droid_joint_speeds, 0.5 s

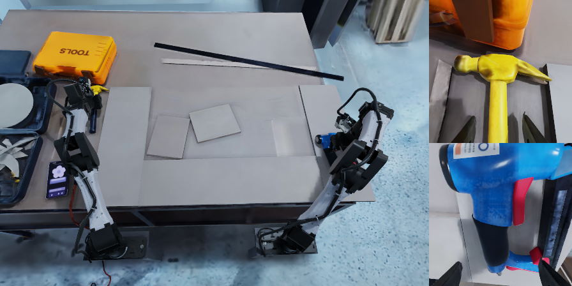R joints -37 131 117 -81 1 -39, 339 -566 87, -6 4 -100, 5 -100 -5, 77. L joints 20 160 137 -19 11 10, 668 522 25, 76 8 -64, 10 -100 -1, 47. Camera -88 -24 985, 46 -3 -89, -3 -100 1

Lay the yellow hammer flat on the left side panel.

[0.00, 0.00, 0.01, -0.01, -0.01, 0.00, 0.15, 0.00, 0.01, 0.00, 0.01, 0.01, -0.01, 0.50]
